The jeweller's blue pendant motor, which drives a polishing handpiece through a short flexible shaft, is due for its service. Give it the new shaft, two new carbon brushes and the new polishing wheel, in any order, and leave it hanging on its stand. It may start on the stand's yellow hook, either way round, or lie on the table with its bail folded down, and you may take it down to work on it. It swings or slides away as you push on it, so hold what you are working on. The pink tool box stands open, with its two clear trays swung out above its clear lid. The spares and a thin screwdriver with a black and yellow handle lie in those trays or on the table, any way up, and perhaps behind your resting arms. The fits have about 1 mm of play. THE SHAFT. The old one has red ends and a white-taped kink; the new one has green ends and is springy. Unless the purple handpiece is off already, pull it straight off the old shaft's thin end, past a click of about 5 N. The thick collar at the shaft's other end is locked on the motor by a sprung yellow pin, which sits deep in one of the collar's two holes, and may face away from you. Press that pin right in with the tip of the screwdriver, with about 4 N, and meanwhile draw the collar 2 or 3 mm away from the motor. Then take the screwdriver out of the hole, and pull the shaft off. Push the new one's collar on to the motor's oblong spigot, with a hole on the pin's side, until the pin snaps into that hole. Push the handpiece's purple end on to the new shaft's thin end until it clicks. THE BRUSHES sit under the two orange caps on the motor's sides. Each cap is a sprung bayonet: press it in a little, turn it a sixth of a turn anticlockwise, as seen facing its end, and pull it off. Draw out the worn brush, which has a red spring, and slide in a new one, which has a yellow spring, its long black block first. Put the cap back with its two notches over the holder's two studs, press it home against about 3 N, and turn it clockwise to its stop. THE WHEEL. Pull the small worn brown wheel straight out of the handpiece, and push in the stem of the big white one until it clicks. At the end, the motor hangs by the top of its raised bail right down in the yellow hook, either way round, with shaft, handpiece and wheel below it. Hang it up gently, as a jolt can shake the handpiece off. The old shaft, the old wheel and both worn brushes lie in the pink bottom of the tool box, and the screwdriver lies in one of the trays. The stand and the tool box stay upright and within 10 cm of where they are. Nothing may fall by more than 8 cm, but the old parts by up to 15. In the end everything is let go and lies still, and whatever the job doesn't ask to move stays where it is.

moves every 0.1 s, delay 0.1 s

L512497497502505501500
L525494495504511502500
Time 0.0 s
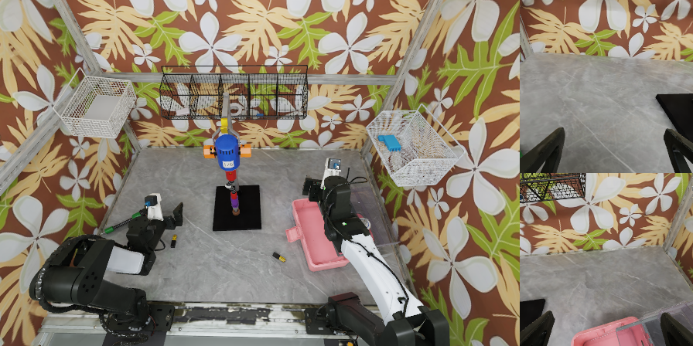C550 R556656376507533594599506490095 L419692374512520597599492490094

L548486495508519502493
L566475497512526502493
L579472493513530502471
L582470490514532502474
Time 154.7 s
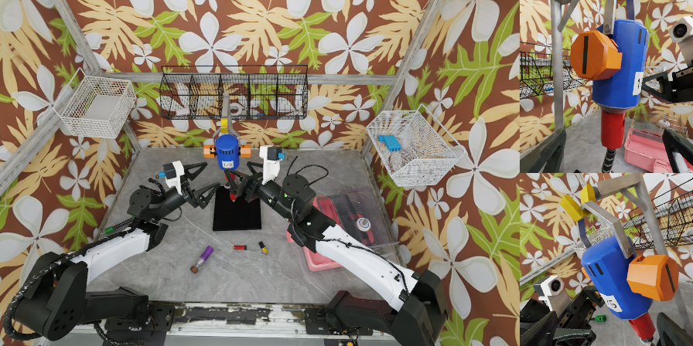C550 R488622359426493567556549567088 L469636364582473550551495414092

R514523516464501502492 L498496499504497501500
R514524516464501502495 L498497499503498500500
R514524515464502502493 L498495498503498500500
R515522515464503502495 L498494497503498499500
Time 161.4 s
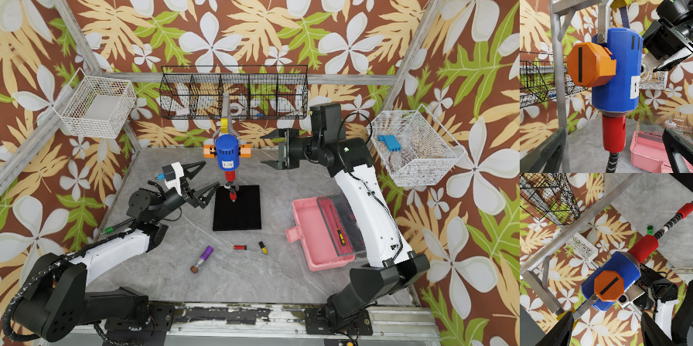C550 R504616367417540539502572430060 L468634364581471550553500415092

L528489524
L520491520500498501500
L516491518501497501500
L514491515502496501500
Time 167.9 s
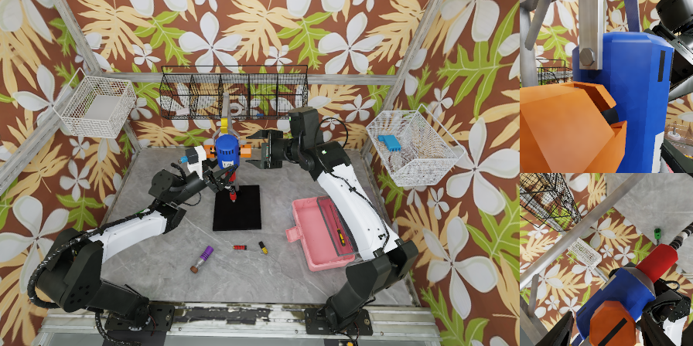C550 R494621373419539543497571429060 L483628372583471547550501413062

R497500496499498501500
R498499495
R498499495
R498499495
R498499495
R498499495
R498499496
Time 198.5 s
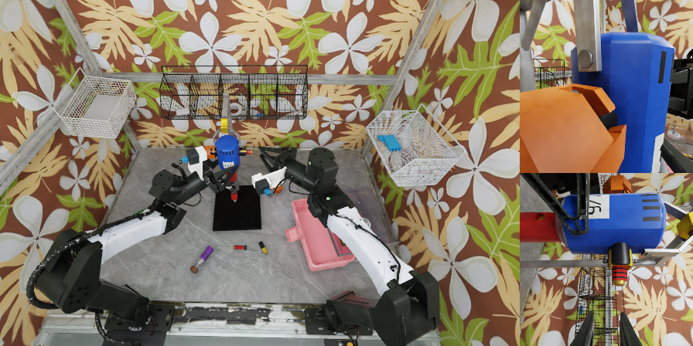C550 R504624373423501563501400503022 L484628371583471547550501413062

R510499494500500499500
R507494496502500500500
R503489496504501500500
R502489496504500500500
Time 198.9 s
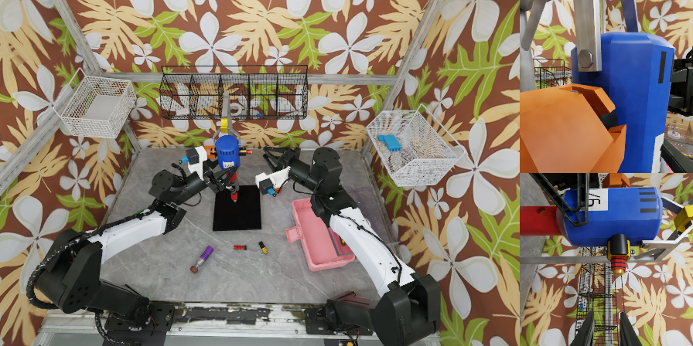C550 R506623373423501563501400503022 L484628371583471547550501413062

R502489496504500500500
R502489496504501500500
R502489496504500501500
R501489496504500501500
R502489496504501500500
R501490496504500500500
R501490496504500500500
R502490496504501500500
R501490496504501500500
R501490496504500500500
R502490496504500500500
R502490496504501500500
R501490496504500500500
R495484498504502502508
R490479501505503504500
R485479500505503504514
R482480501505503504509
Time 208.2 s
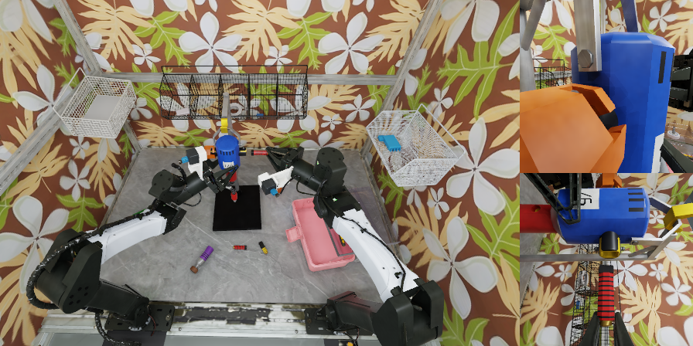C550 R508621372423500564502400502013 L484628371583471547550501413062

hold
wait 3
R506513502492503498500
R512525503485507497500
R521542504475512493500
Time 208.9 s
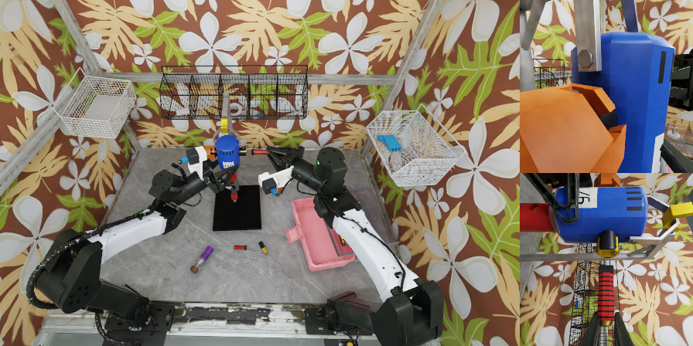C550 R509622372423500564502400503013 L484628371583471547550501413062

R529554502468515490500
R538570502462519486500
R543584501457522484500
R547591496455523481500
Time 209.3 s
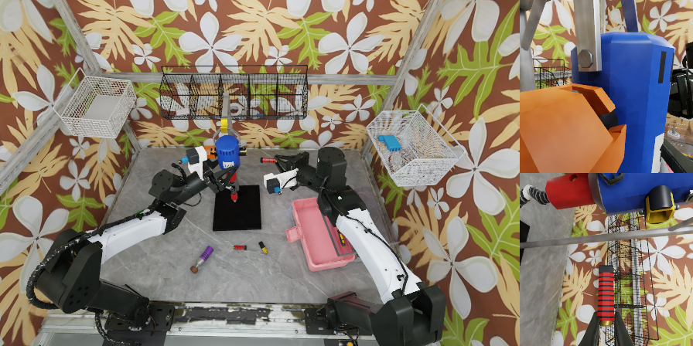C550 R517635374434524571496404529013 L484628371583471547550501413062

R549594492454523480500
R551593488455523478500
R553590483456523477500
R552585478458521476500
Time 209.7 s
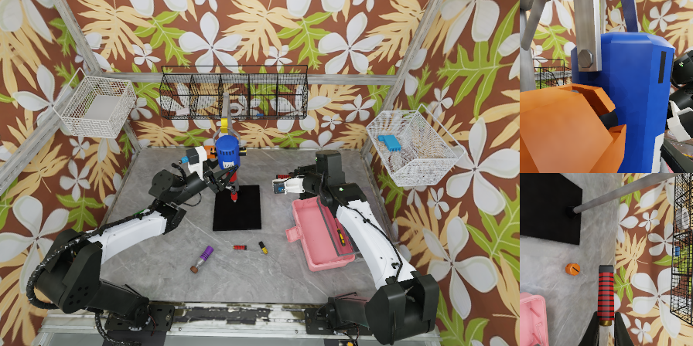C550 R530658375456561566493425565013 L484628371583471547550501413062

R553580475460519475500
R549570474464516476500
R545562474467513477500
R537550474471510481500
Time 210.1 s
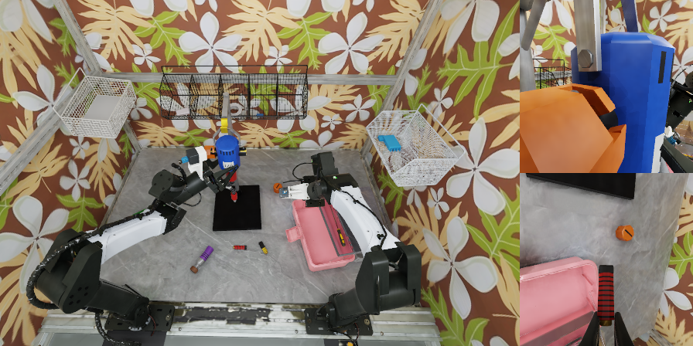C550 R543680373482587546496453588013 L484628371583471547550501413062

R532541475475508483500
R524531476480505487500
R518523478483503490500
R510514485490500494500
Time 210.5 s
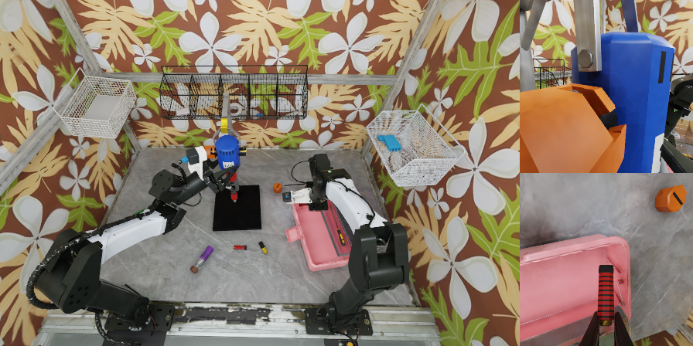C550 R551691371496595530498470595013 L484628371583471547550501413062

R504508492496499497500
R502506491497498498500
R503507490496498498500
R503508486494498498500
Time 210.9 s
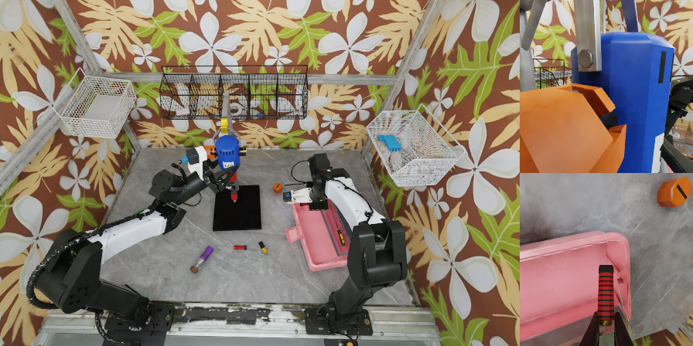C550 R552691373498595531498469595013 L484628371583471547550501413062

R503509484493498498500
R503509483493498498500
R503509484493498498500
R503509483493498498500
R504509483493498498500
R504509483493498498500
R503509483493498498500
R503509482493498498500
R503509482493498498500
R503510482492498498500
R502520484496500498500
R502530486499501498500
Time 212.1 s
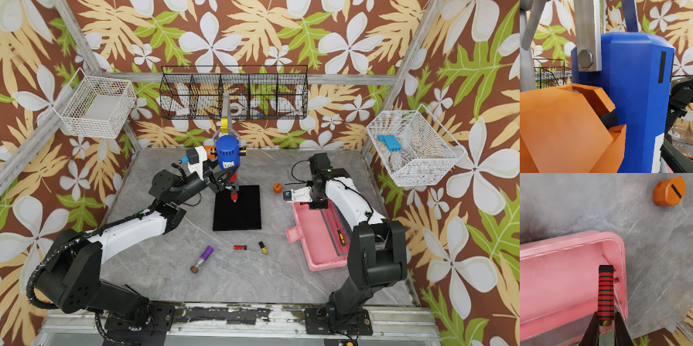C550 R552691374498595533499467595013 L484628371583471547550501413062

R502541482498502498500
R503538481497502498500
R502530483498501498500
R501522485
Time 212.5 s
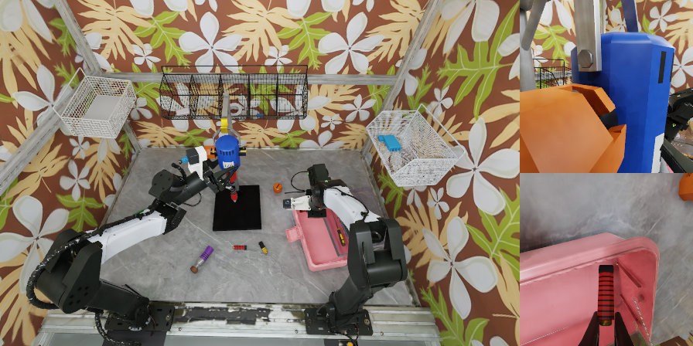C550 R552701371498595532501468595013 L484628371583471547550501413062

R501520483496500497500
R501519481494500497500
R502519479493499497500
R503521476491499497500
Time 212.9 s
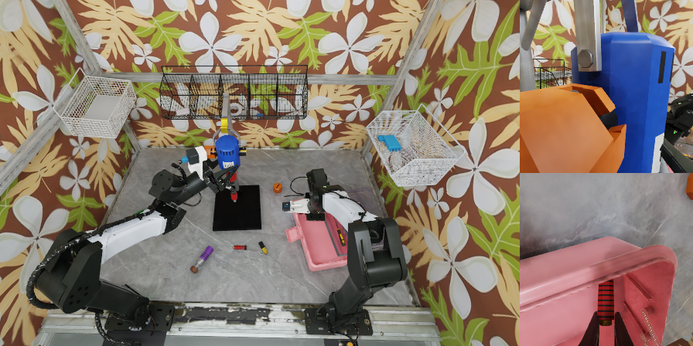C550 R552705371499594535502465594013 L484628371583471547550501413062

R503521476490499497500
R503521476490499497500
R502517476490498497500
R501513476490497497500
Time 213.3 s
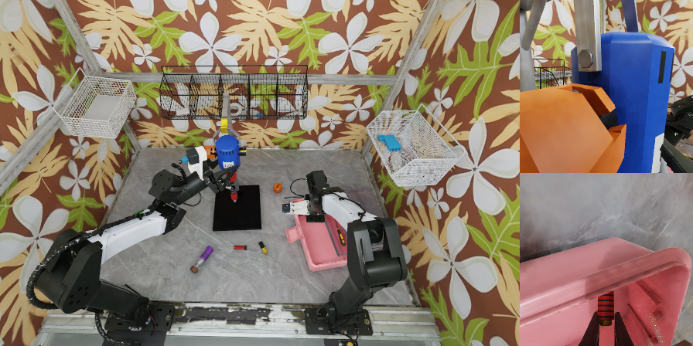C550 R552707371499594534503466594013 L484628371583471547550501413062

R501512477490497497500
R501512476490497497500
R501512477490497497500
R501512476490497497500
R502512477490498497500
R502512476490497497500
R502512477490497497500
R501512477490497497500
R501512477490497497500
R502512476490498497500
R502512477490498497500
R501512476490497497500
R501512477490497497500
R500500500500500500500
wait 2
R500503494
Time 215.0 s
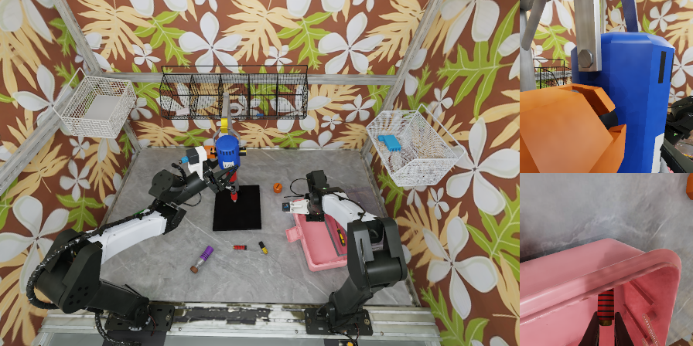C550 R552706372498593537503463593013 L484628371583471547550501413062

R500505490495499499500
R501506489495499499500
R501509483493499498500
R502514472488498497500
R503517466485497496500
R503517467486497496500
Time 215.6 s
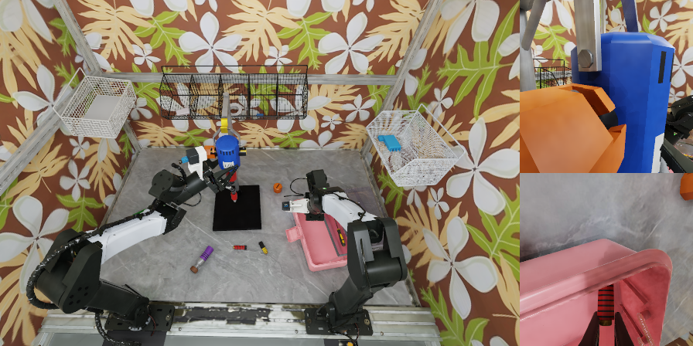C550 R552706372498593537503463593013 L484628371583471547550501413062

R502515471488497497500
R502513475490497497500
R502513476490497497500
R502513477491497497500
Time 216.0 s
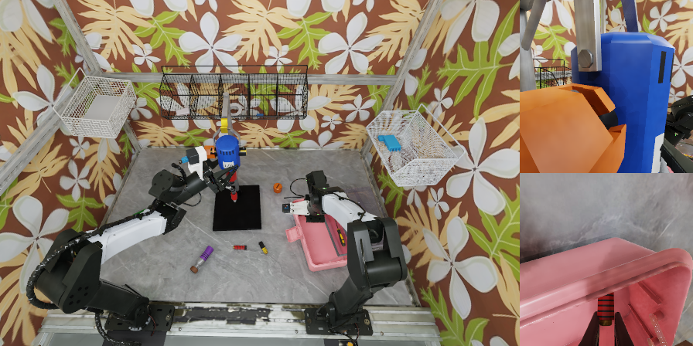C550 R552707370499594534503466594013 L484628371583471547550501413062

R502513477491497497500
R501512477491497497500
R501512477491497497500
R502512477491497497500
R502512478491497497500
R502512478491497497500
R502512478491497497500
R502512478491497497500
R502512478491498497500
R502511480492498498500
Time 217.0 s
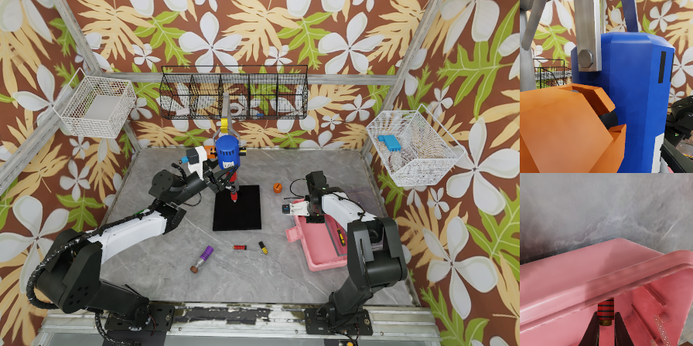C550 R552707369499595532502468595013 L484628371583471547550501413062

R502508485494498498500
R502505490496499499500
R502505491496499499500
R502505491496499499500
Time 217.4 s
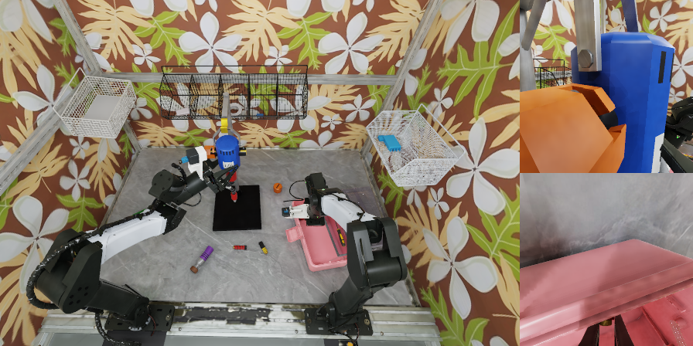C550 R552709367499596529501471596013 L484628371583471547550501413062

R502505491496499499500
R502505491496499499500
R502505491496499499500
R502504492497499499500
R501504493
R501503495
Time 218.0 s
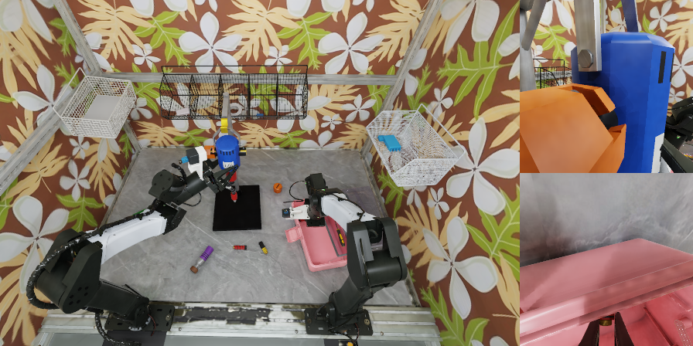C550 R552709366499596527500473596013 L484628371583471547550501413062

R501503495
R501503495
R501503495
R501503495
R501503495
R501503495
R501502496
R501502497
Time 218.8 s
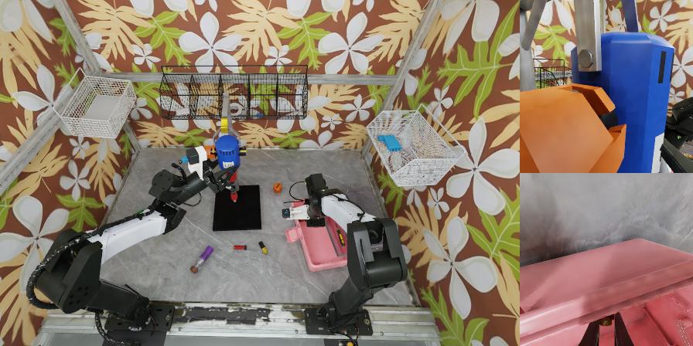C550 R552709366499596528500472596013 L484628371583471547550501413062

R501502497
R501502497
R501502497
R501502497
R501502497
R501502497
R501502497
R501502497
R501502497499500499516
R500502497498500500516
R500499501500501500511
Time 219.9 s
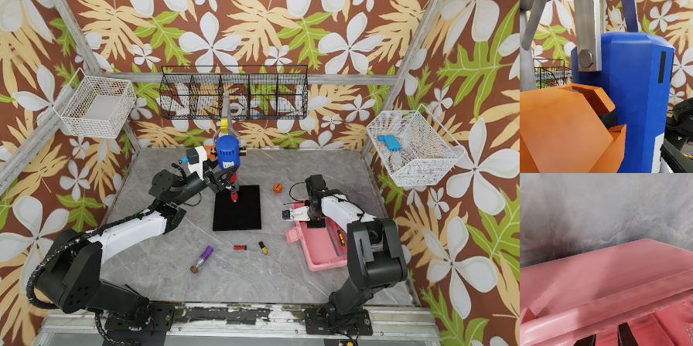C550 R552711363500597524500476597023 L484628371583471547550501413062

R498493512504501501500
R497492515506501501500
R497492515506501501500
R497493514505501501500
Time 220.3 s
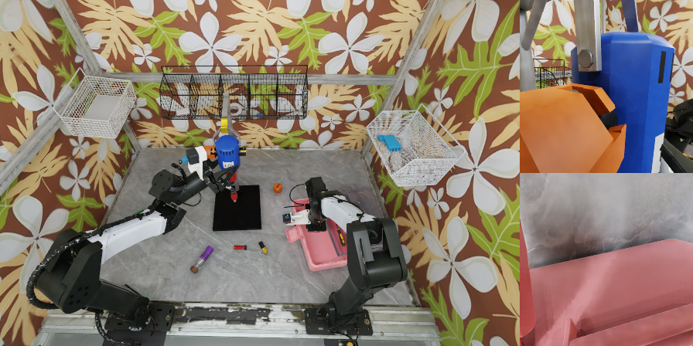C550 R553712360500598521499479598029 L484628371583471547550501413062

R498493512505501501500
R498480509503499501500
R498466507503498501500
R499450510504497502500
R498436515508498503500
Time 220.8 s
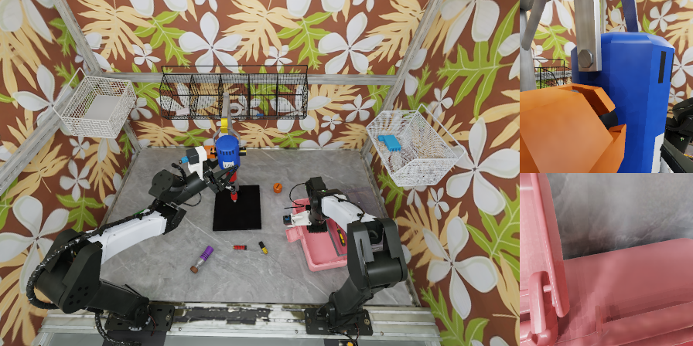C550 R553710358501599516498484599029 L484628371583471547550501413062

R499439519511501502500
R500449518511505502500
R495466516516517503500
R489475517522528505500
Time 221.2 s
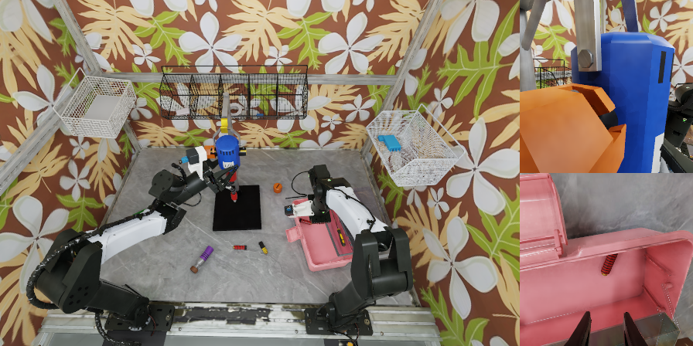C550 R553696360501598521498479598029 L484628371583471547550501413062

R479477510527535510500
R469476507530537514500
R466476506529536519500
R465476507529534522500
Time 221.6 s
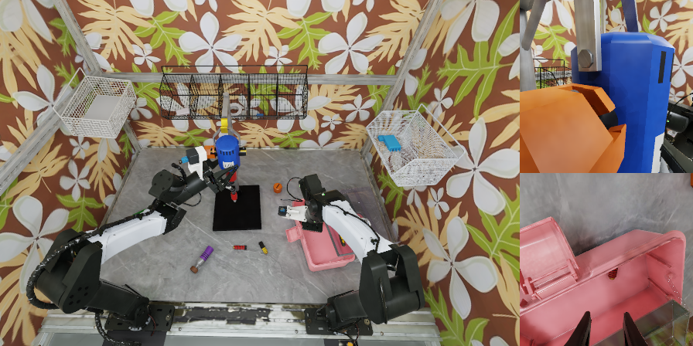C550 R547696355504594533522467592029 L484628371583471547550501413062

R465478507526531525500
R464478506525529528500
R463477506524527530500
R463477506523525531500
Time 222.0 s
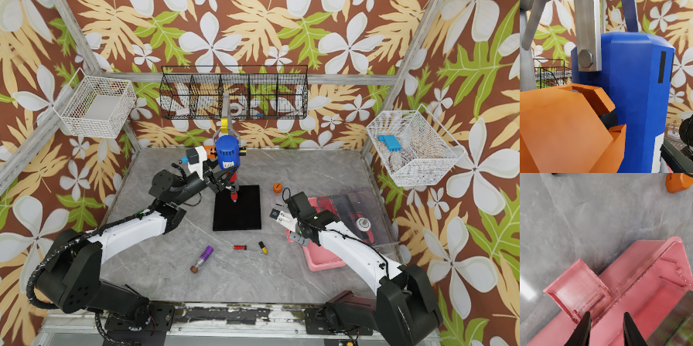C550 R538697349500589546547459578029 L484628371583471547550501413062

R461478504522523534505
R459479503521523536505
R458481500519521538500
R457479500518520540500
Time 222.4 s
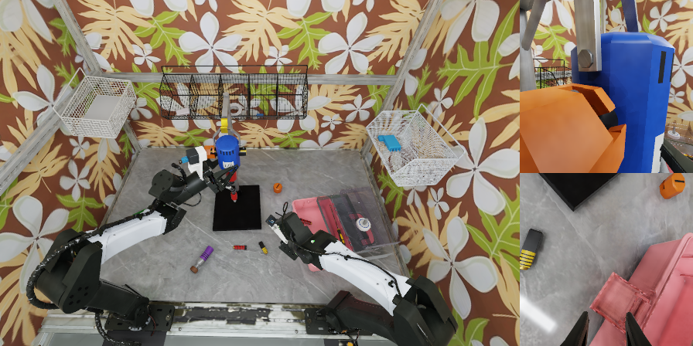C550 R529700341491582556566463565033 L484628371583471547550501413062

R458479498515519542500
R457479496513518544500
R459478496511516543500
R461478496509514541500
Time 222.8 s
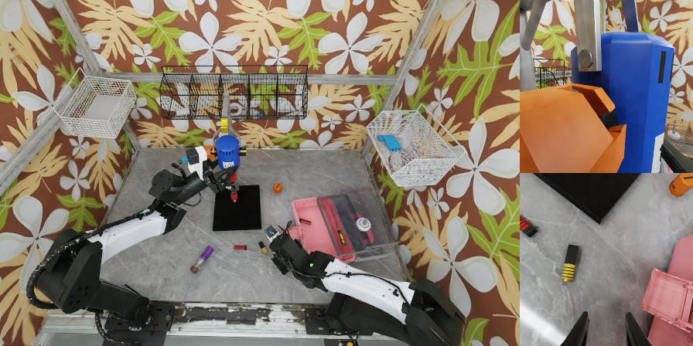C550 R521705333479575562580477555033 L484628371583471547550501413062

R467475501508511535500
R471473504507509530500
R475469510508507524500
R478468512508506520500
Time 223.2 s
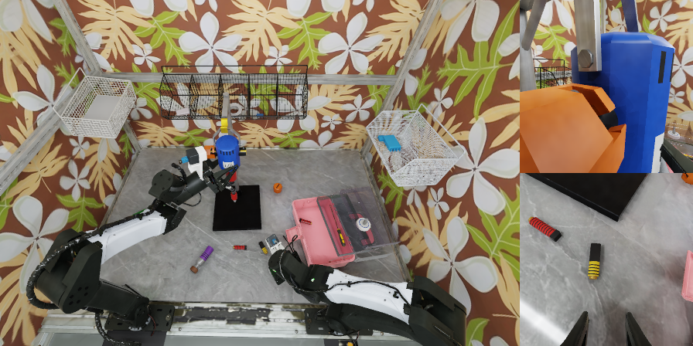C550 R517708328470570564586491550033 L484628371583471547550501413062

R481471512506504515500
R483475509504502511500
R483476509504502511500
R483475509504502511500
